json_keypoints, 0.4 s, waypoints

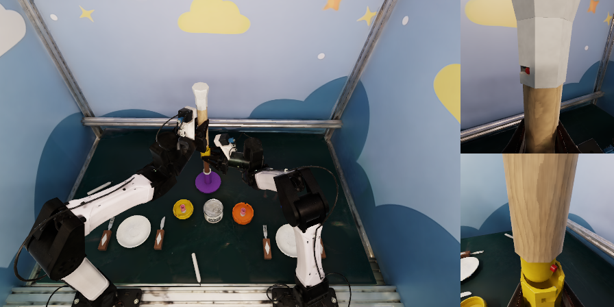R 444 15 191, 26 97 -4, 97 -26 -1, 33. L 443 20 356, 91 -40 7, -40 -92 0, 31. Camera -125 -53 885, 64 -2 -77, -1 -100 2
{"right": {"points": [412.7, -100.9, 196.7, 417.8, 21.9, 191.7, 469.3, 8.1, 191.3]}, "left": {"points": [333.0, 68.2, 347.4, 432.6, -3.0, 355.9, 453.0, 43.9, 355.9]}}

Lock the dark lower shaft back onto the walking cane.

{"right": {"points": [412.7, -101.0, 196.7, 433.9, 17.5, 191.5, 453.3, 12.3, 191.4]}, "left": {"points": [332.8, 67.5, 350.5, 438.7, 11.0, 359.8, 446.6, 29.4, 359.8]}}
